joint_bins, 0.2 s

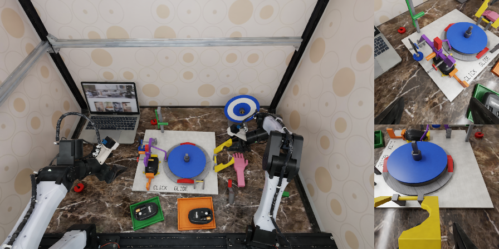R joints -12 126 97 -71 -52 -104, 402 -260 93, 5 80 -60, 100 -6 0, 43. L joints 1 55 46 -43 31 33, 257 221 190, 54 -51 -67, -69 -73 0, 90. Camera -135 -54 879, 65 0 -76, -1 -100 0

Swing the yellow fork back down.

128 128 128 128 128 128 116 128 128 128 128 128 128 246
